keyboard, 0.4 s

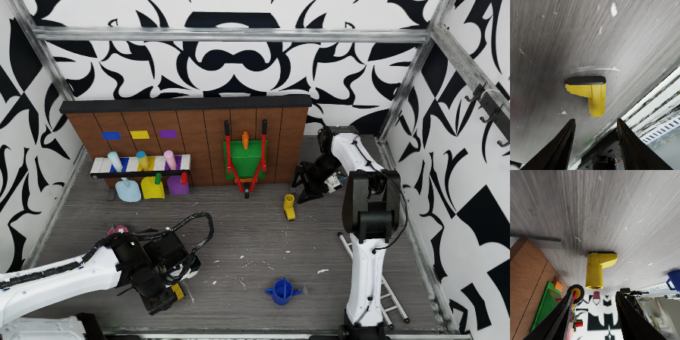R 147 784 546, -48 87 -10, 21 1 -98, 59. L -221 810 244, 2 100 3, 55 1 -83, 59. Camera 870, 1 78 63, 100 -2 0

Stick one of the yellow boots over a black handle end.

R> a14 f20 s4 k1 j1 L> f25 s1 k2
